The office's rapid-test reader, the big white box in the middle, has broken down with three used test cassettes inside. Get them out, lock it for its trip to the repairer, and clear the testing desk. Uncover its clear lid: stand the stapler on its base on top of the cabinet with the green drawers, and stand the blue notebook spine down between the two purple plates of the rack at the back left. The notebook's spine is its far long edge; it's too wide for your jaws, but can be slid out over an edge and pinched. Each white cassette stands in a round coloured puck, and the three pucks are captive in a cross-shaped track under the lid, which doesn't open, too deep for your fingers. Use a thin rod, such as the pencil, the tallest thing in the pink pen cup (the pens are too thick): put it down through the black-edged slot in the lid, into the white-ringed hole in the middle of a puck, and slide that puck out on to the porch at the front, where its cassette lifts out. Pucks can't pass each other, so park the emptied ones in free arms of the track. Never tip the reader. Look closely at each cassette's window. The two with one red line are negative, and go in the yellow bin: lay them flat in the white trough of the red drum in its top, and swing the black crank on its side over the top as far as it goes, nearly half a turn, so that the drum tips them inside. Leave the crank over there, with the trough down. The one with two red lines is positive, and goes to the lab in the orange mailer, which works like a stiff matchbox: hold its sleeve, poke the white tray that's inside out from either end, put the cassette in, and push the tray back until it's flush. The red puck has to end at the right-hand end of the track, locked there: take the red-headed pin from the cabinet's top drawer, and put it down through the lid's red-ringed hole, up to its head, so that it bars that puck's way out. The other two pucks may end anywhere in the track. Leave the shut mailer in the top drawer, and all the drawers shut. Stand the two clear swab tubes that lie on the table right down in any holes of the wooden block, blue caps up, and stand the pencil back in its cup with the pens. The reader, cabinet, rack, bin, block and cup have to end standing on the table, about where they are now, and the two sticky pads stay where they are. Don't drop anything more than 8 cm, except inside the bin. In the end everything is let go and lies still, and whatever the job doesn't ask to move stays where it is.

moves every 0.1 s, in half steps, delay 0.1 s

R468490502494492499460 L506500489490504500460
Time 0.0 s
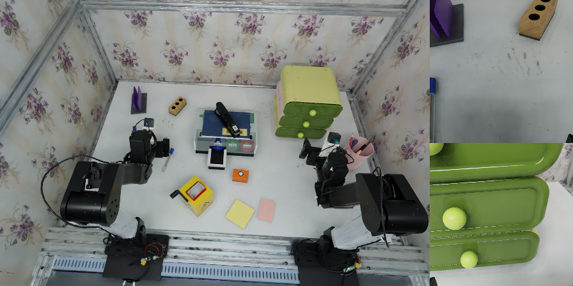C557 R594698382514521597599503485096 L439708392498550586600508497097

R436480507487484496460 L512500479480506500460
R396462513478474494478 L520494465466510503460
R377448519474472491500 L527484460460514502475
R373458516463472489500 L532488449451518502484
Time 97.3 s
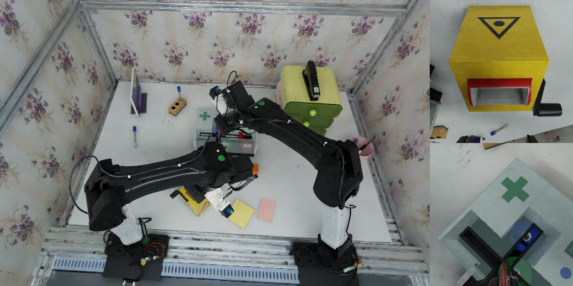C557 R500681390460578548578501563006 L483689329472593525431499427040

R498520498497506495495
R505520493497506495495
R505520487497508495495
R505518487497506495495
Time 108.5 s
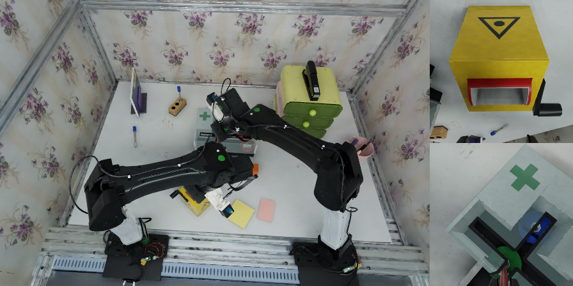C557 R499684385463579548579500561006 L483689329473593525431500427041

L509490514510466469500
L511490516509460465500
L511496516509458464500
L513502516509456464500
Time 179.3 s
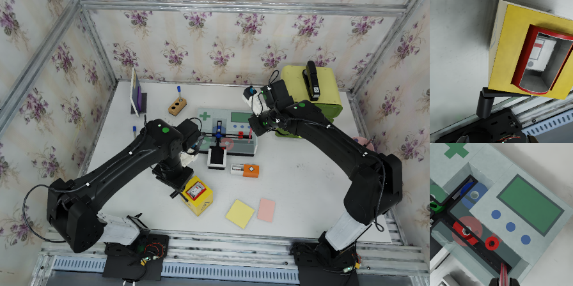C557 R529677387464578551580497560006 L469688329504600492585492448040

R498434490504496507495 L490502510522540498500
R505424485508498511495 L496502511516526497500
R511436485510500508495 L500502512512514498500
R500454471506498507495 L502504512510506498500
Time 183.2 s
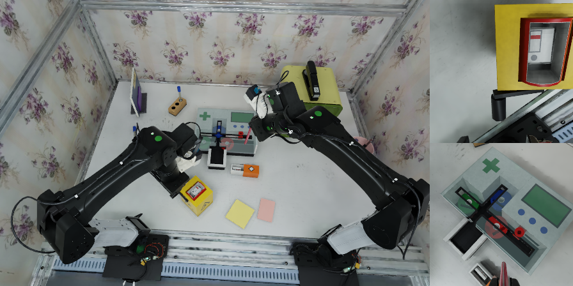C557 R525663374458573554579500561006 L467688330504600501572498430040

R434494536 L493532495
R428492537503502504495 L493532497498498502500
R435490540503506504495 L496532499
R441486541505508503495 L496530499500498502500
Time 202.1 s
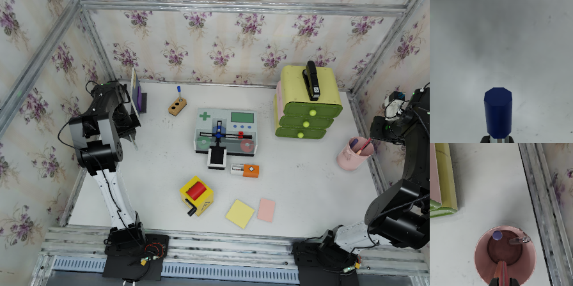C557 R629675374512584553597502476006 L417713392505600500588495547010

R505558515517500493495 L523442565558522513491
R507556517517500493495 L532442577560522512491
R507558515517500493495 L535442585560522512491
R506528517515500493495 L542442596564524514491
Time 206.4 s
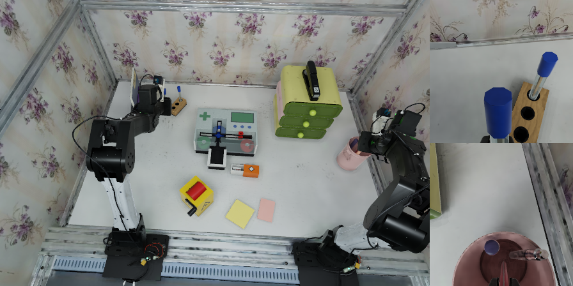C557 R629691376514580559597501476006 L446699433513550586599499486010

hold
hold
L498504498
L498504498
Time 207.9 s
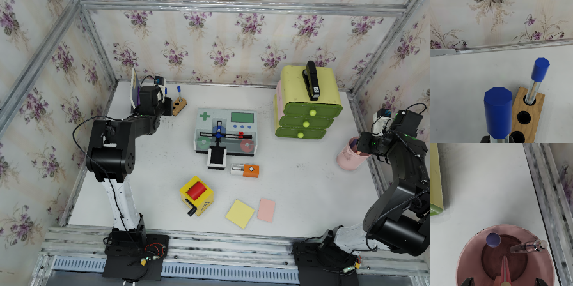C557 R628689373514580558597501476042 L448698433514544589599500485010

R450428484510492498500 L525476523557496489491
R440444504510492498500 L521498524555496489491
R422464528512490500500 L511528514537496491491
R418474539514492499500 L503536505521496494491
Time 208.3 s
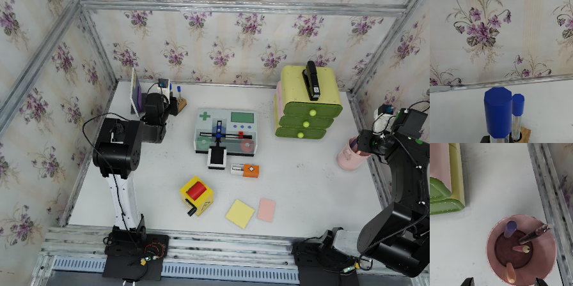C557 R620679370512576563598500480042 L454694436515520597599501484010

R412472548520494498500 L498528500513496495491
R406470558526496497500 L496530501509498496491
R403466566530498496500 L498540498
R406460570532500496500 L499548496
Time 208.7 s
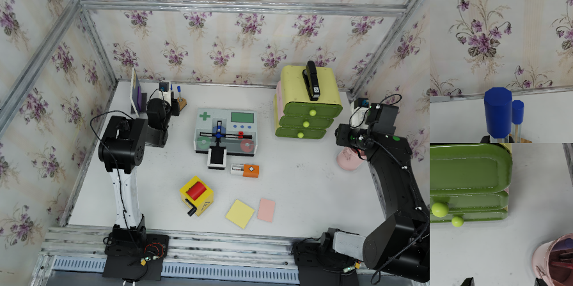C557 R602676377505572569600501491042 L454693437514510598599501486010

R422458567532504498500 L499544496
R435462562530506498500 L499540494
R458474553524508497500 L499542494493500497491
R470482545518508498500 L499544494493500497491
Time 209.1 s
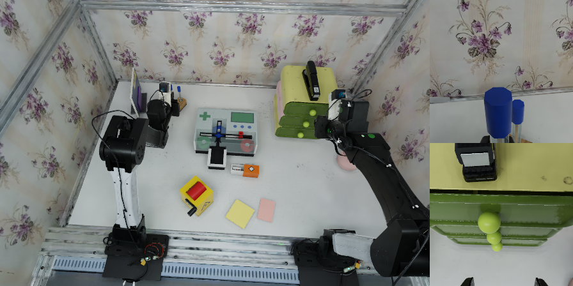C557 R586671385502563578600501497042 L454694437514509599599501486010

R490488533512508500500 L499542496493498497491
R501488524510508500500 L498528498
R506490519508508498500 L498508500
R506490517508506498500 L500494500
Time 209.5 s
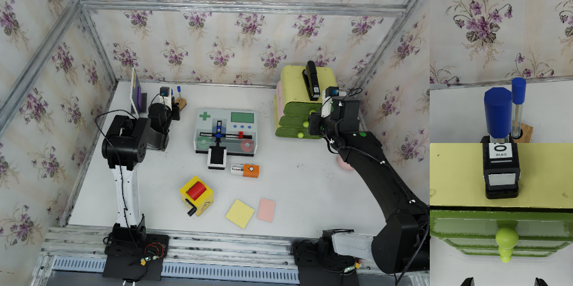C557 R583671387503560580600501496042 L454700437514513598599500486010

R503492516506506499500 L500494500
R503494516506506499500 L500496500
R503494514504504499500
R502494510
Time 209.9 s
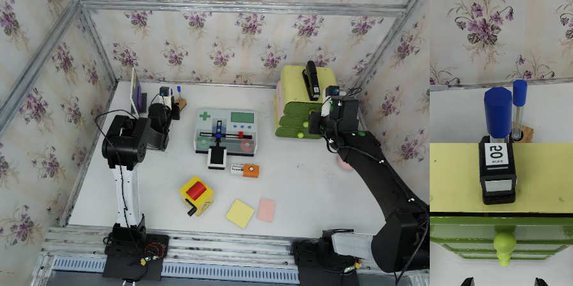C557 R583670389504559581600500494042 L453700437513512598599500487010

R501492506
R501492504
R500492502
R498494502
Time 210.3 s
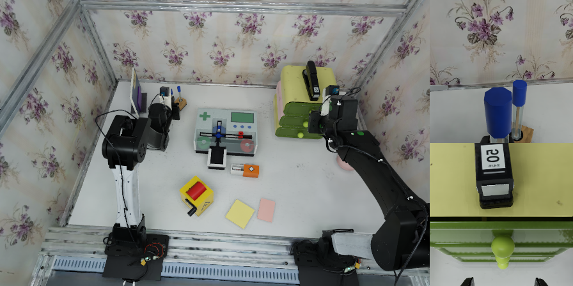C557 R584670389506558581600500493042 L454700437513512598599500487010

R498494502
R498496500
hold
hold
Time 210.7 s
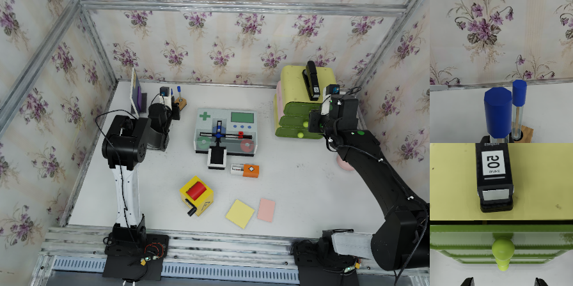C557 R584670390506558582600500493042 L454700437513512598599500487010

hold
R502512512 L500506500
R505522525 L500514500
R505520524 L500514500
R505520525 L500518500
R505512525 L500522500
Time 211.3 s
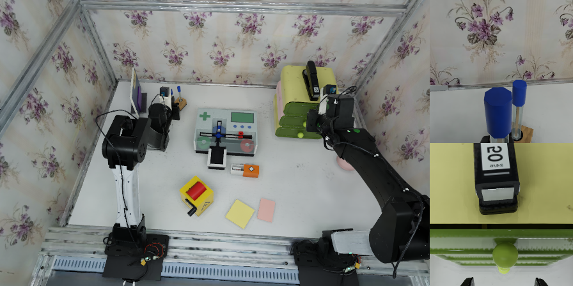C557 R583673392506559581600500493042 L454699437513512598599500487010

R506514527 L500526500
R504512522 L500522500
R504508518 L500520500
R501504516 L500520502
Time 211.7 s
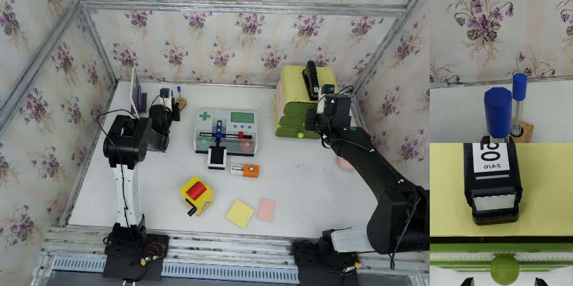C557 R584676395506559581600500493042 L454701437513512598599500487010

R502506518 L500524500
R504510518 L500526500
R504510518 L500530500
R504506518 L500532500
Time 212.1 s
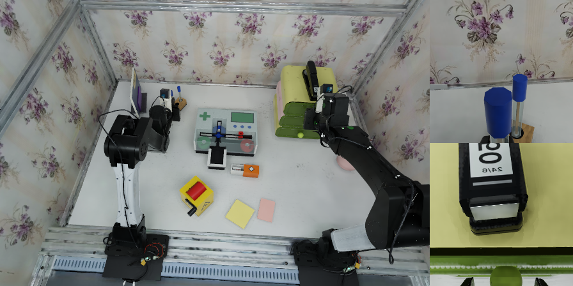C557 R584677398506559581600500492042 L454701437513510599599500487010

R502502512 L500532500
R502498508 L500532500494502501491
R503496505 L500532500492502502491
R503498504 L500532500492502502491
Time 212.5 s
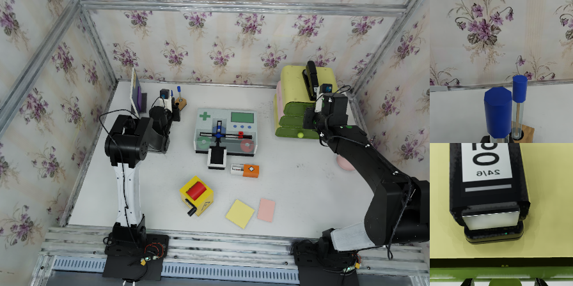C557 R584678399506558581600500492042 L454701437513508599599500487010

R503498504 L498532500492500502491
L498532500490500502491
L498532498490500502491
L500532498488500502491
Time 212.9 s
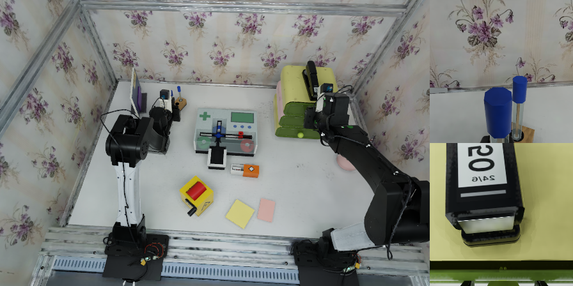C557 R584678399505558581600500493042 L454701437513507599599500487010

L500530498488500502491
L500530498488500502491
L500528498490500502491
L501526496490500502491
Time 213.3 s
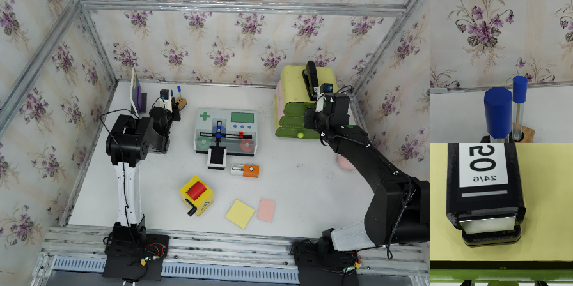C557 R584678399505558581600500494042 L454701437513507599599500487010

L501524496492500502491
L499524496492500502491
L499524496492500502491
L499524496492500502491
L499524496492500502491
L499524496492500502491
L501524496492500502491
L501524496492500502491
L499524496492500502491
L499524496492500502491
R500500500502502500473 L499524496492500502491
R500500500502502500473 L499524496492500502491
R498500500500502500486 L499524496492500502491
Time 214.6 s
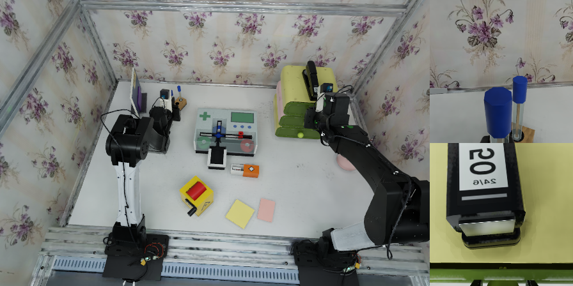C557 R584678400505558582600500494026 L454701437513507599599500487010

R500502498500502500493 L501524496492500502491
R500502498500502500493 L501524496492500502491
R502502500500502500493 L499524496492500502491
R498502470 L499508496492500502491
R494502440 L499492496492500502491
R494504428 L499484496492500502491
R492504410 L494482493492500502491
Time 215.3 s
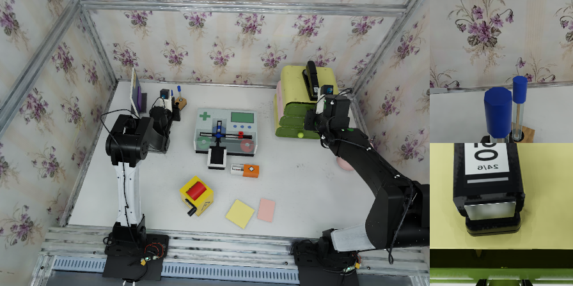C557 R584678396505557582600500494022 L454701437513508599599500487010

R494504407 L490476492
R493504414 L490474492
R494502411 L494474491
R493502416 L494474491
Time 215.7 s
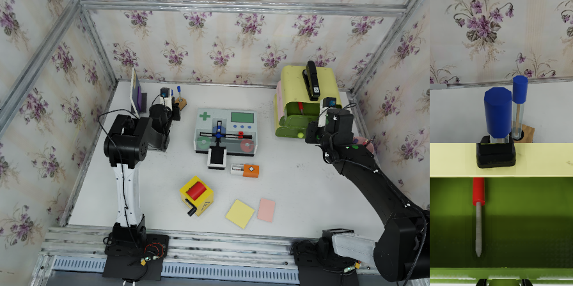C557 R583678384506556583600500493022 L454701437513512598599500487010

R493502416 L494474493
R496502440 L494474493
R498502449 L494474493
R497502454 L494474493
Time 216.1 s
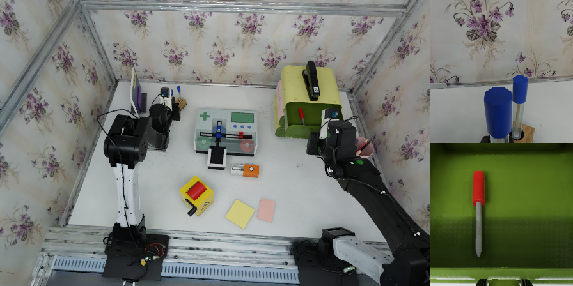C557 R582678374506557582600500493022 L454701437514512598599500486010

R498502451 L496474493
R499502453 L497474496
R498502462 L498476500508498498491
R499502465 L498478502508498498491
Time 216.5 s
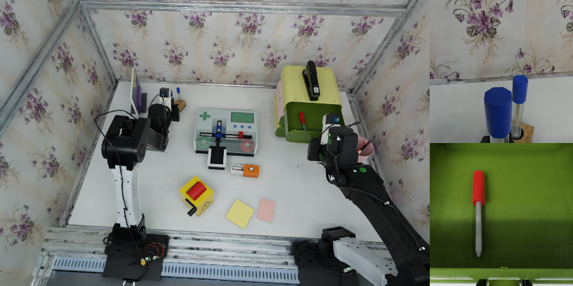C557 R582678369506557582600500493022 L453701436514515598599500486010

R500500467 L499478504508498498491
R500500467 L499478504508498498491
R500502469 L499478504508498498491
R499502476 L499478504508498498491
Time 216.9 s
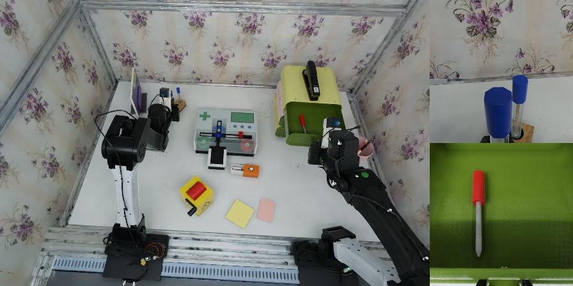C557 R581678366506557582600500493022 L453701436514515598599500486010

R500502482 L499480504508500498491
R501500485 L501480504506500499491
R501500485 L501480504506500499491
R501500485 L498480502506500499491
R501500485 L500482502506500499491
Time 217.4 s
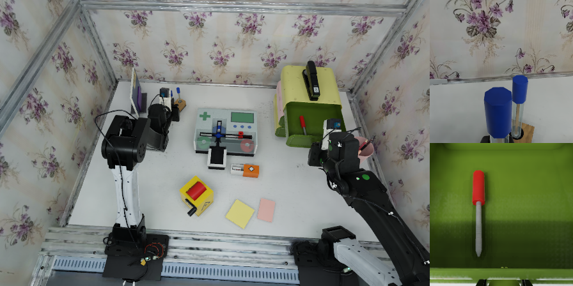C557 R581678365506557582600500493022 L453701436514515598599500486010

R500502490 L500482502506500499491
R501502494 L500480502506500499491
L500482502506500499491
L500482502506500499491
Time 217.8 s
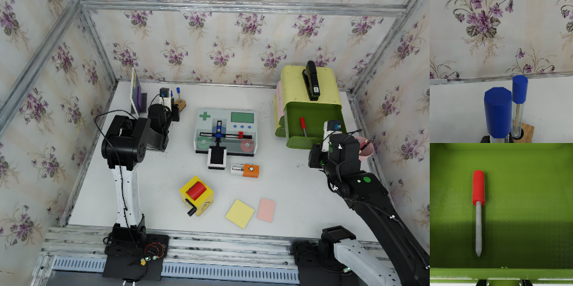C557 R581678363506557582600500493022 L453701436514515598599500486010

L500482502506500499491
L500482502506500499491
L498486502
L500488502
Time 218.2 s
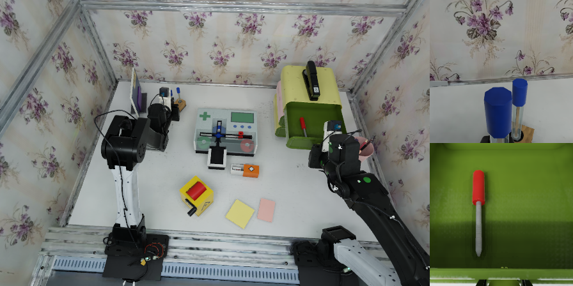C557 R581678363506557582600500493022 L453700436514514598599500486010

L498494502
hold
hold
hold
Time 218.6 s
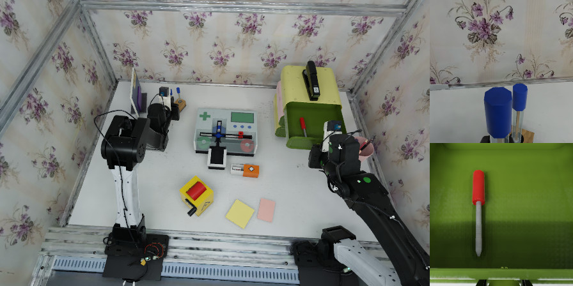C557 R581678363506557582600500493022 L453699436514512598599500486010

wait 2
R502500500498500500514
R502500500500500500514
R500500502500498500510
hold
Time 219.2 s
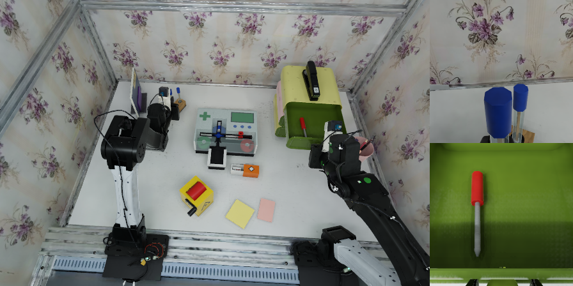C557 R581677363506557582600500492035 L453699436514512598599500486010

R496504503
R496504501
R495474495 L500498498
R495446487 L498498492
R494418481 L498496488
R494434483 L498496488
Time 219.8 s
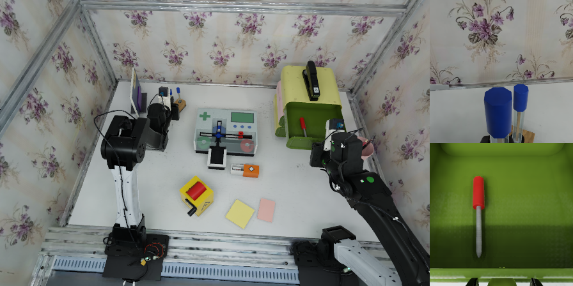C557 R581673363506556583600500493035 L453699436514512598599499486010

R495470497478496500500 L498504490
R492502510457496500500 L500512490
R487514525445494501500 L500516492
R485532526441492502500 L500518492
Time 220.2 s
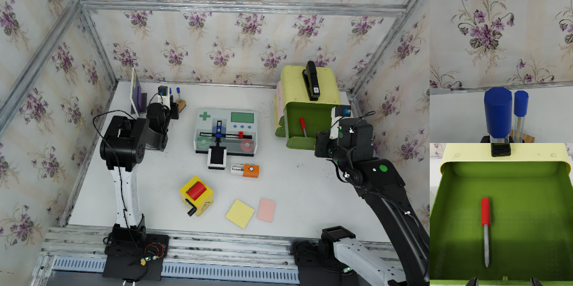C557 R581663365505561579600500494035 L453697436514510599599499486010

R485544515439492502500 L500518492
R485540507442490504500 L500520492
R487528498458492502500 L500520492
R489530494460492502500 L500518492
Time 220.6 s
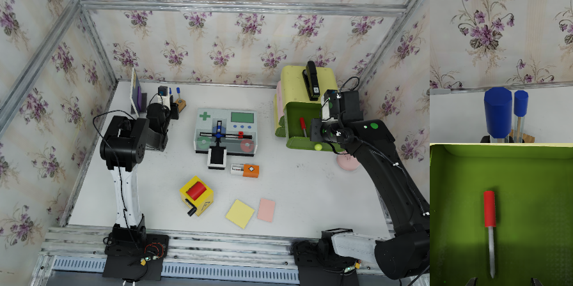C557 R579667373503580560600499495035 L453697436514510599599499486010

R488528490460492502500 L501514494
R488522500460492502500 L500510498
R491520496470494502500 L500506500
R493522487472494502500 L500504500
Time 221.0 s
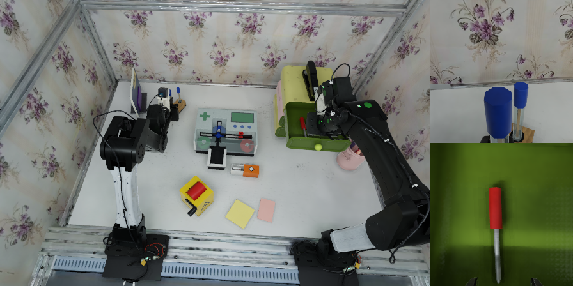C557 R577670376501588548600500497035 L453699435514512598599499486010

R495518485472494502500 L502504500
R494514493472494502500 L500504500
R493518497470494502500 L502504500
R494520491470494502500 L500504500
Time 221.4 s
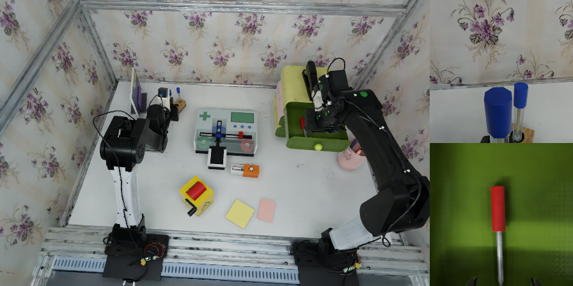C557 R577671377501592539600500499035 L453699435514512598599499486010

R495518487474494501500 L500504500
R496514480480496502500 L502504500
R498510478484496501500 L500504500
R498506480488496500500 L500504500
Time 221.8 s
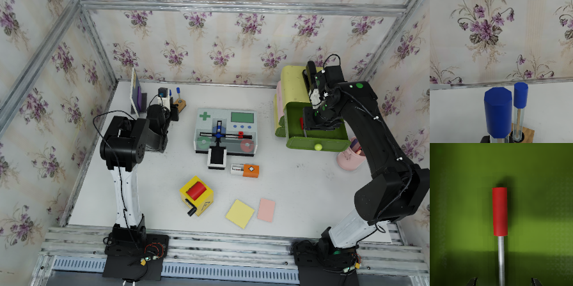C557 R576673378500595532600500499035 L453699435514512598599499486010

R497506484490496500500
R497506486490496502500
R498506488492498502500
R498506492494498501500
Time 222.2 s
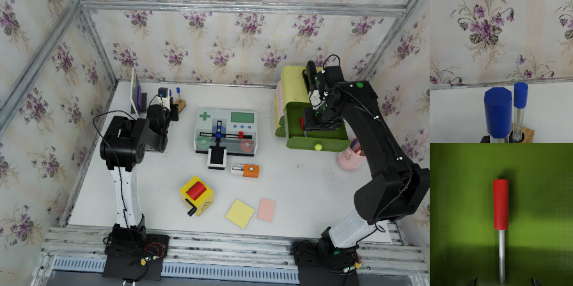C557 R576673377500596529600500500035 L453699435514512598599499486010

R499504494
hold
hold
hold
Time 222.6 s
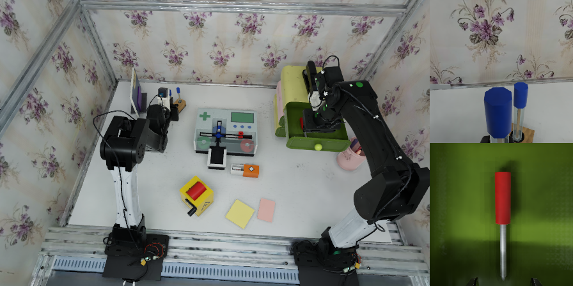C557 R576673376499596527600501501035 L453699435514512598599499486010

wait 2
R499522515500500500495 L500508500
R499538525500500500495 L502510500
R498546529 L502512498
R499552525 L502510498
R498544521 L502506500
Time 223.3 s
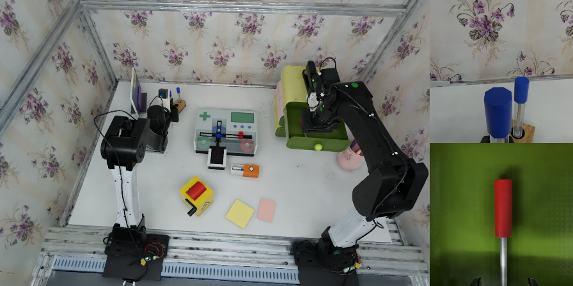C557 R576678378499597526600500501031 L452701435514512598599499486010

R500538518 L502506500
R499530516 L502504500
R498522513 L500508500
R500516510 L500512500
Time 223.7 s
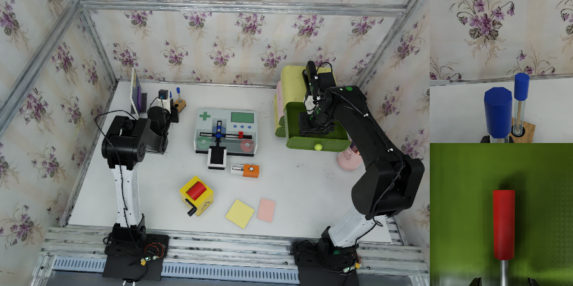C557 R576683380499596526600500501031 L452701435514512598599499486010

R499510506 L502518500
R501512504 L502524500
R500512502 L502530498
R500512502 L502532498
